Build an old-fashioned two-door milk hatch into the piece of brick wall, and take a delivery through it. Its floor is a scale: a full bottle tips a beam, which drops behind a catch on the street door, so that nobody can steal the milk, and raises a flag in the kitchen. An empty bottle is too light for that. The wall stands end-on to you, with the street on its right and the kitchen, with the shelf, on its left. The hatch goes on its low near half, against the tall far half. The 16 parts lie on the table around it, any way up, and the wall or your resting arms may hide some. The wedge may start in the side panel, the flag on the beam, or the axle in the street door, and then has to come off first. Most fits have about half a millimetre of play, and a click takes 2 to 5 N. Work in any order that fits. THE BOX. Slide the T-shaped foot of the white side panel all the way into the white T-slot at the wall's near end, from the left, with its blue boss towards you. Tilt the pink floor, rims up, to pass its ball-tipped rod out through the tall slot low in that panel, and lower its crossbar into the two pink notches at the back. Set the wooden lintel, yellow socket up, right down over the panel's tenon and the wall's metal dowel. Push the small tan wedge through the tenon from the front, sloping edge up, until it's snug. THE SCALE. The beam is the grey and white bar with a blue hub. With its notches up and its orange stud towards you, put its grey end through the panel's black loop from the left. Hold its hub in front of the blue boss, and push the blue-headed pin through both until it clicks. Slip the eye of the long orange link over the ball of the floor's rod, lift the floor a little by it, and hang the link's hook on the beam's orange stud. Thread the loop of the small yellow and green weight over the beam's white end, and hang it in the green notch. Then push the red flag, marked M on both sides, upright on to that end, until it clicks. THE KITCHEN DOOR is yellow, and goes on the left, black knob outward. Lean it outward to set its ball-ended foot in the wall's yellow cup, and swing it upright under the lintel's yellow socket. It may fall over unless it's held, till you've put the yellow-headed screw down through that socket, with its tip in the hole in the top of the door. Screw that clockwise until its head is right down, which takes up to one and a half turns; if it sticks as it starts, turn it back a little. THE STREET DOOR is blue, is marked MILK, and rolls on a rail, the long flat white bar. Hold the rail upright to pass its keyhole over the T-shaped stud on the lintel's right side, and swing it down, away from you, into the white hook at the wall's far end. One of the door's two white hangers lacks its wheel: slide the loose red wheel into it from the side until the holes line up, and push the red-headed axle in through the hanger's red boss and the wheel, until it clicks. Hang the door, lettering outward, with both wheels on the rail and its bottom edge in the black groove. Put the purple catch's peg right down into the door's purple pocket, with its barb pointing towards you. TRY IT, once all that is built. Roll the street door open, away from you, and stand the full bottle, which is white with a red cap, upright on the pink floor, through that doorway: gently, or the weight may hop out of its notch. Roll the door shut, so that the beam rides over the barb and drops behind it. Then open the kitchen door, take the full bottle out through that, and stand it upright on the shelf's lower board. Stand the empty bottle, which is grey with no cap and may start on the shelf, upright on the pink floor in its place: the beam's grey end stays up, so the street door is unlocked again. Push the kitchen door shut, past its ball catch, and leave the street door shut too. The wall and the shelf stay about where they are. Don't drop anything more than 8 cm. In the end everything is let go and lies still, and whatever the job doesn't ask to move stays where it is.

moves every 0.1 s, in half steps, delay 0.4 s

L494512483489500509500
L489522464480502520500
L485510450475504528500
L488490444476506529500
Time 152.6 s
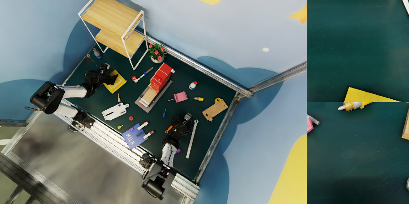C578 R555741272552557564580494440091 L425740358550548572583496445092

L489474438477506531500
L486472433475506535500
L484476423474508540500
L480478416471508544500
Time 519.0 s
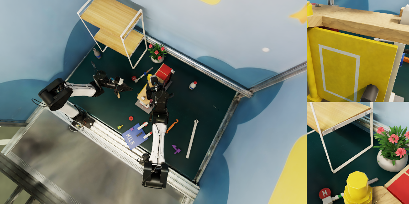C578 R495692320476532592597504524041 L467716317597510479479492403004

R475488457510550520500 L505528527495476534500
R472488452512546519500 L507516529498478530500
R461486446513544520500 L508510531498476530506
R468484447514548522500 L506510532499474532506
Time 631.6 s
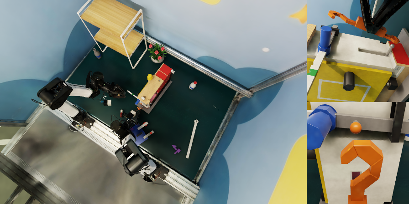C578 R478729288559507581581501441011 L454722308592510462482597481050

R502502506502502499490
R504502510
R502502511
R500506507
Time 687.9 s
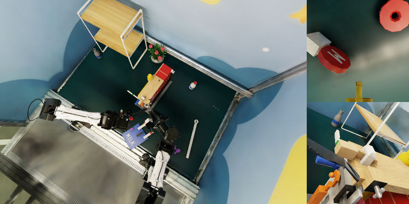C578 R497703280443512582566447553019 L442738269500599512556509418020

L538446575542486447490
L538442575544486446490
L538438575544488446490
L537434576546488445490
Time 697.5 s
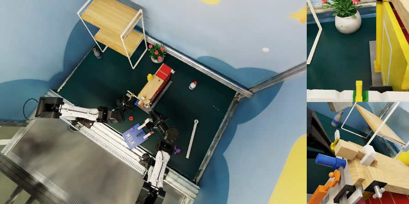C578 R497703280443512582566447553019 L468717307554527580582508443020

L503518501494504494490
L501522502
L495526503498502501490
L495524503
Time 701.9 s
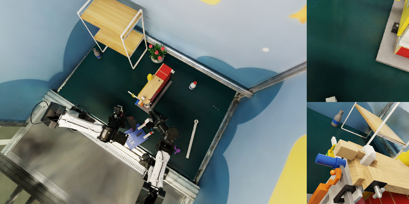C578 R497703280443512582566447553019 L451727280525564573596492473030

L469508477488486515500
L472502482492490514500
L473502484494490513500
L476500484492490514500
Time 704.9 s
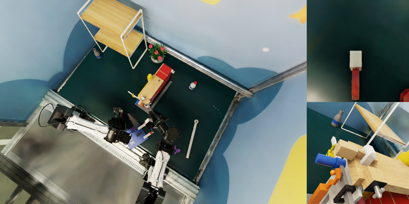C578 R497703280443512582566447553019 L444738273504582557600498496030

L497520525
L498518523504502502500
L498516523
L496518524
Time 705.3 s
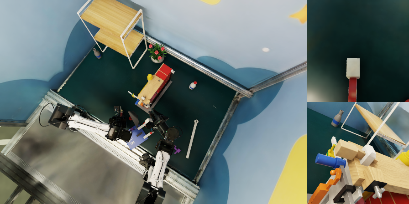C578 R497703280443512582566447553019 L445741276504582557600497497030

L496518524504500502500
L498512520
L502508515
L501506513
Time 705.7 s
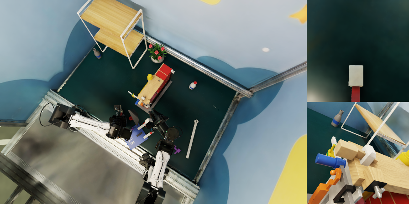C578 R497703280443512582566447553019 L444743278503582557600498497030

L500506512
L500506512
L499506510
L500504507
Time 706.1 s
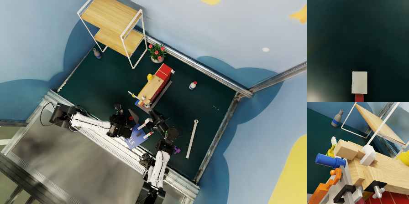C578 R497703280443512582566447553019 L444745279502582557600499498030

L500502504
hold
hold
hold
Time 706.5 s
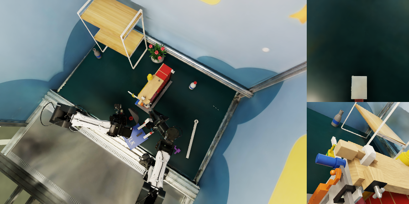C578 R497703280443512582566447553019 L444745280502582558600499498030

hold
L499500498500500500470
L498500497500502500470
L498500497500502500488
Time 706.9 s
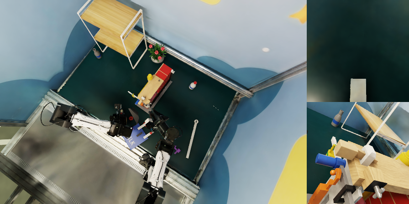C578 R497703280443512582566447553019 L444746281503581558600499497030

L500500496500502500495
L500500496500500500494
L500500496500500500494
hold
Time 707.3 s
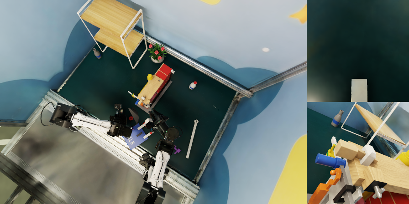C578 R497703280443512582566447553019 L444746281503581559600499497006

L496472500494498502494
L490446504488496503494
L498438508472492494494
L510434512460486482494
L515442519452482476494
L515452519449482476494
L518458517446484475494
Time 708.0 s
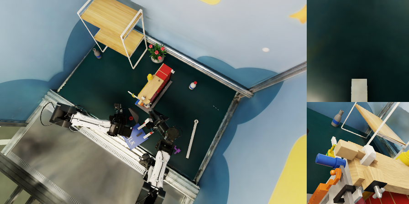C578 R497703280443512582566447553019 L443744281501582557600501497006

L521458515444484472494
L525456513445484469494
L529452512445484466494
L532446513446484463494
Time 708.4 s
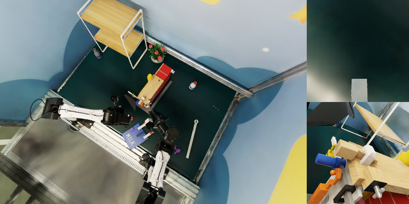C578 R497703280443512582566447553019 L443737287502591541599493511006

L536442515448484462494
L536440515448484462494
L536438515449486461494
L531436516449486461494
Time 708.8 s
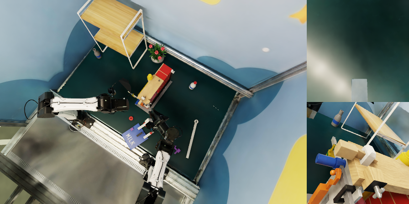C578 R497703280443512582566447553019 L442734292506598521596489525006

L529434515449484461494
L528434518450484463494
L528434518450484463494
L528438518451484465494
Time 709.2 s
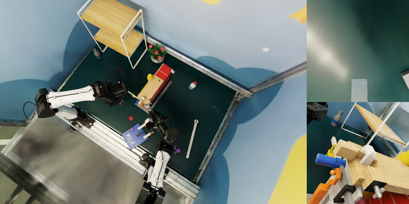C578 R497703280443512582566447553019 L444729299518598497589485544006

L527442521450484466494
L527444521450484466494
L527440523450482466494
L528438525450482463494
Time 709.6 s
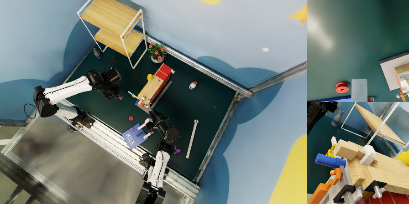C578 R497703280443512582566447553019 L445723305531593482581484557006

L527434528450480463494
L530440528457480466494
L530448526464482469494
L530454521470484474494
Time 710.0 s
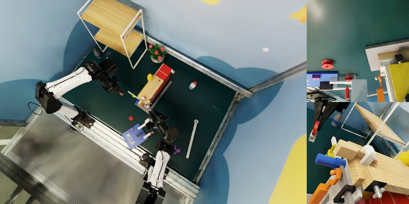C578 R497703280443512582566447553019 L446719311544583467571490570006

L526458512477490479494
L528464503487494482494
L527470495490498485494
L529474489494498487494
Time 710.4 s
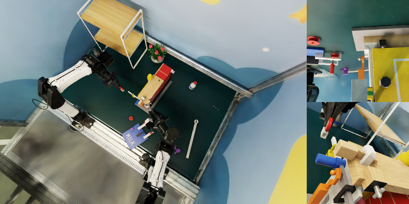C578 R497703280443512582566447553019 L448715317558570458561497579006

L529478489495498489494
L531480485495500489494
L528482485495500489494
L523482488496500490494
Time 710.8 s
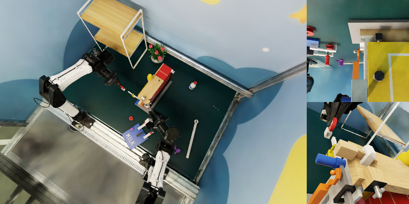C578 R497703280443512582566447553019 L449714318561566456559500581006

L518482491496500490494
L515480493496500490494
L513480494496500490494
L513480494496500490494
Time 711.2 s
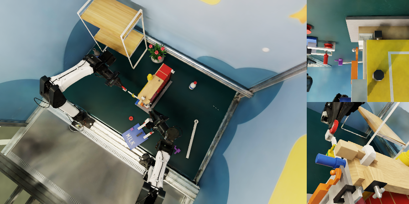C578 R497703280443512582566447553019 L452714317561566456559500581006

L513480494496500490494
L511480495496500490494
L508482495496500490494
L505484497498500494494
L503488498
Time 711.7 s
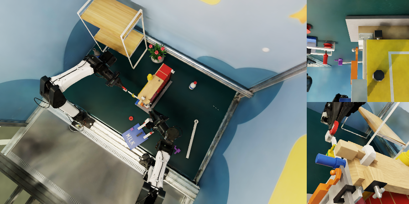C578 R497703280443512582566447553019 L453714316561566456559500581006

L502492499
L500492500
L500494500
L499494503
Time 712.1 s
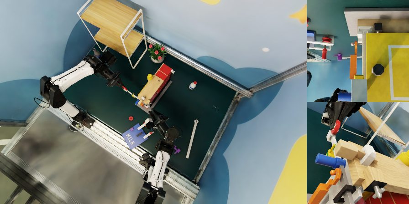C578 R497703280443512582566447553019 L454713316563562454559500581006

L499494503
L499498503
hold
hold
L503494498501500497494
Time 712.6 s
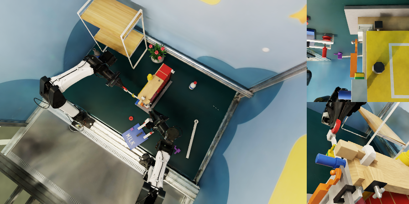C578 R497703280443512582566447553019 L454712315564562454559500581006

L507490496501502494494
L508488495501502494494
L508492495
L507496496
L504498500
L504498500
hold
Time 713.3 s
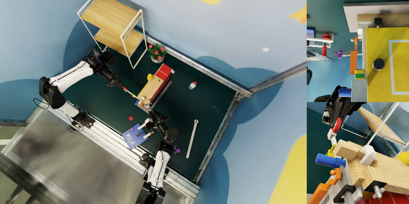C578 R497703280443512582566447553019 L454711315564561454559498581006

hold
L504498500500500496494
L506498501
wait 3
L499504498
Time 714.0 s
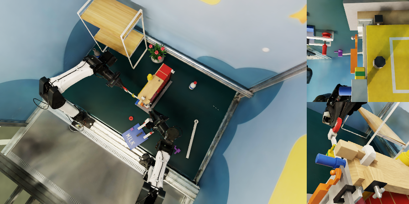C578 R497703280443512582566447553019 L455711315565561454559498581006

L499504498
L499504498
L498504497
L498504497
L498504497
L497504499
L497504499
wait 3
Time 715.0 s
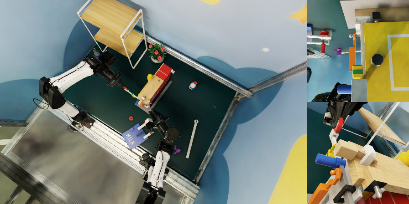C578 R497703280443512582566447553019 L456710315566560454559497581006

hold
hold
L499500498
L499502498498500501494
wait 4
L503500498
L507500496
L512498492
L512498490
L514498489
L512498490503500501494
L509500492
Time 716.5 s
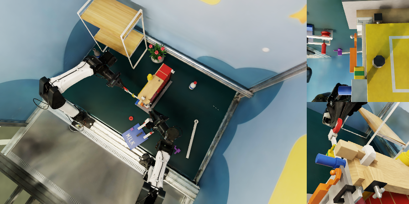C578 R497703280443512582566447553019 L456711314565560454559498581006

L504500495
hold
hold
hold
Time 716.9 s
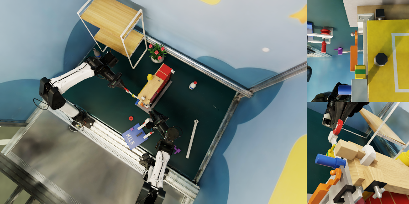C578 R497703280443512582566447553019 L458710312565559453560498580006

L503502501505496504494
L504500500508494505494
L506498501502494503494
L507498503494494499494
L504500502494500494494
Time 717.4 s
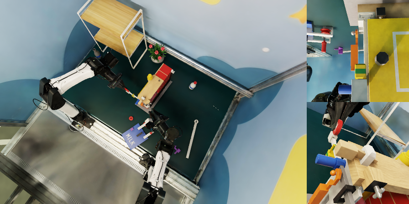C578 R497703280443512582566447553019 L458710312565559453560498580006

L502504499498504489494
L502502496498506494494
L500504496497508499494
L503504501500508504494
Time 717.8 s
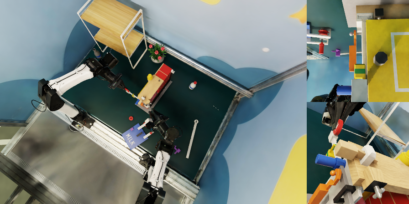C578 R497703280443512582566447553019 L458710312566561456558497582006

L512502504503506508494
L517502504506500506494
L517504501507496503494
L512504500498494501494
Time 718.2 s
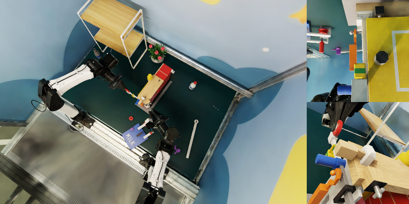C578 R497703280443512582566447553019 L458710311566560455559496581006

L506502501493494500494
L506502501493498497494
L506502501497504495494
L506502501498504494494
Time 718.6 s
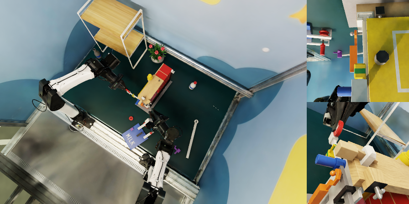C578 R497703280443512582566447553019 L459710311564563456559496581006

L506502501498504494494
L507502500497504495494
L507502500497504495494
L500500500500500500494
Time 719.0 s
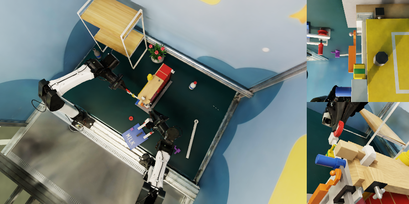C578 R497703280443512582566447553019 L459710311565563456558498582006

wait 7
L500500500500500500514
L500500500500500500508
L500500500500500500506
hold
hold
hold
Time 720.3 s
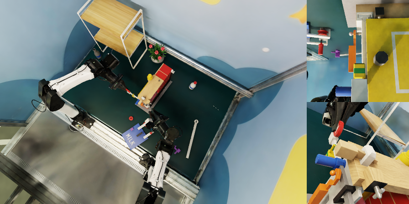C578 R497703280443512582566447553019 L460710311565562456558497582012

hold
R511520495485504502500 L474490507499502506500
R521538489472510504500 L449476513498504508500
R538544485461518506500 L442462525511504507500
R550536482458524505500 L444456538526504507500
R559530481456528505500 L466468524540506508500
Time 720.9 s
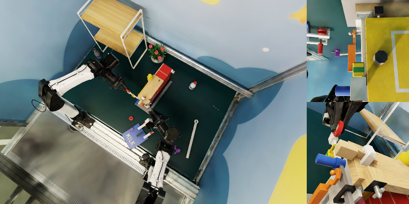C578 R497703280443512582566447553019 L460710311565562456558497581015

R563532479454530506500 L483476511551508510500
R563534476452530507505 L491482501559508510500
R562536475452530507505 L495486496561510511500
R562536475451530505500 L496490500563508510500
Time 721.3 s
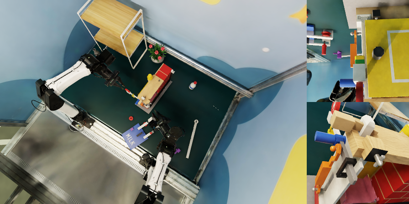C578 R502708278451524584572457555019 L454705315563566459559494581015

R562536475451530505500 L494496506561506511500
R564540474452530507500 L495498508561506511500
R564540471452532507500 L498496511561506511500
R563538472452532507505 L498494511563506510500
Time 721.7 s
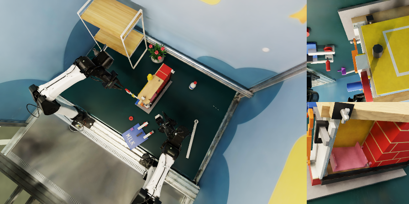C578 R512711276462538584580467550023 L453702313559575470564480574015

R563534472452532507505 L497490514565504509500
R563532472452532507500 L500488514565504509500
R563534469453532508500 L501486516565504506500
R562534468452534509500 L504486517565502506500
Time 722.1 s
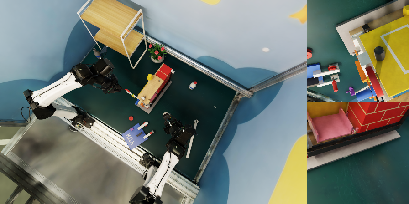C578 R523714273475555580588478542023 L452701309554583486570465563015

R562534468452534509500 L505486516565502506500
R560530467452536509500 L509482514567502505500
R560530467452536509500 L511480514566502503500
R557530464453536511506 L513478513566500503500
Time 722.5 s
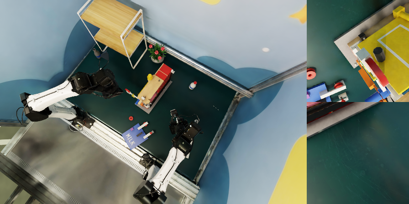C578 R534718271487573567594488531027 L452701305550586507576452544015

R559530462453538511506 L516476511567500500500
R557530459453538511505 L519476507567500500500
R555528460450538511500 L520478506567500500500
R553528460450538511500 L522476505566500499500
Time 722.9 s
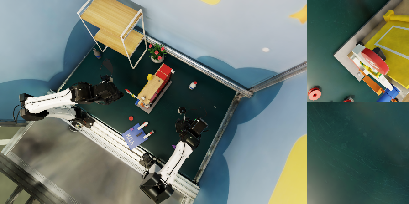C578 R545721268496586552598495518028 L454701301548584526581447525015

R551528458450538511500 L527478502566500499500
R553528460453536511500 L532486499567500500500
R553526464454534510500 L538492493566500503500
R549524473461530510500 L544496487566500503500
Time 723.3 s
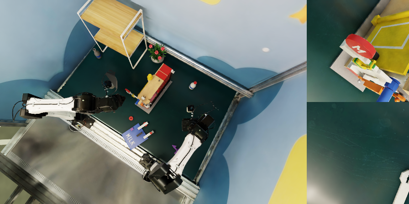C578 R554724266500594535600498504034 L456701297548577541583445507015

R543522478468526509500 L549496481565500501500
R521516477475520509500 L555500475564500500500
R504510476482514509500 L560502471561500499500
R491506478488508508500 L548498482550496497500
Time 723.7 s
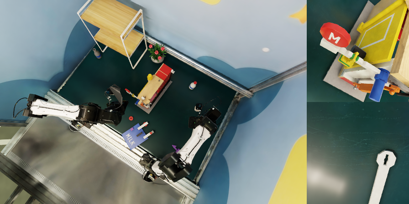C578 R566728264503599514599499487034 L461702292551563558584448484015

R490504480491506508500 L541498486543496497500
R492504484493506507500 L535494487538496497500
R493504485493506507500 L534496486534498497500
R495504489493504504500 L531498485531498500500
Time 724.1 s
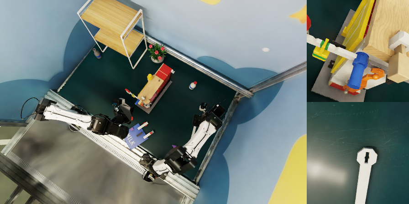C578 R571730264503600505598498479034 L469705285553551568584456468015

R496506493 L525492491525496498500
R498506497 L520488494522496498500
R497504499 L518486495518496495500
L518486495518496495500
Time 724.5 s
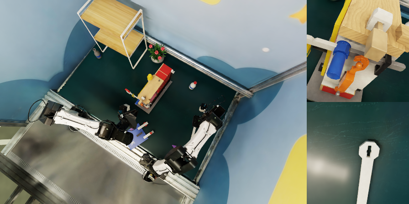C578 R571730262502600502597499477034 L475709280554541573583464458015

L518488495518496495500
L517490494517496496500
L517490494517496496500
L513486499514494496500
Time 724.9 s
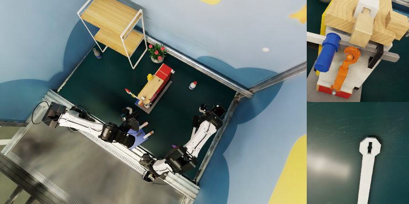C578 R570730262501600501597500477034 L477711278555538575583468455015

L511482502514494496500
L509480504513494494500
L508480505511494495500
L508482505511494495500
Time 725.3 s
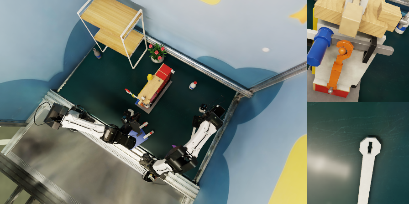C578 R570730262501600501597500476034 L478713276556536575583470453015

L506482506511494495500
L505486504510494496500
L502490503508496497500
L501494502
